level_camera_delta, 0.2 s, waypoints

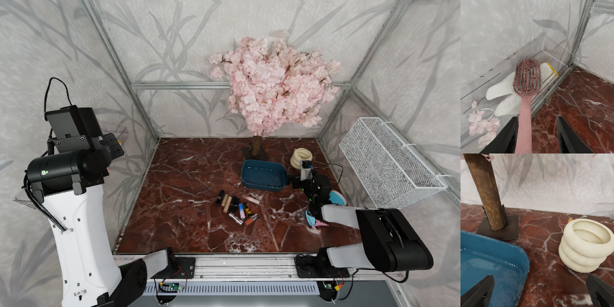R 327 671 445, -13 28 95, 99 -4 15, 95. L -392 347 311, -61 51 60, 74 11 66, 47. Camera 797, 0 77 64, 100 0 0

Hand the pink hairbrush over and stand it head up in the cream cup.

L503512468491497489499
